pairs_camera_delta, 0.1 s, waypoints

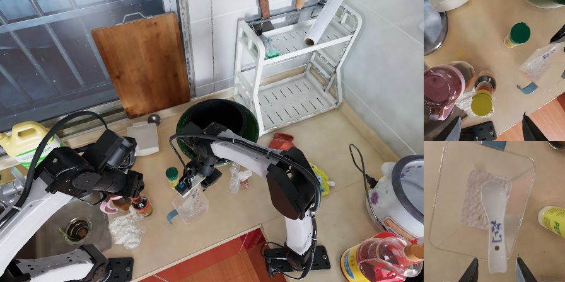R -42 148 841, -23 69 69, -74 -58 33, 36. L -225 121 692, 14 27 95, 97 15 -19, 59. Camera 875, -1 -55 -83

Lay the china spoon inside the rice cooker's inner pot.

R: position x=+0 y=+0 z=+1 rotation rx=+0.7 ry=-0.2 rz=+0.0 grip=+1 | L: position x=-16 y=+9 z=-1 rotation rx=+2.7 ry=-8.3 rz=-6.9 grip=-1
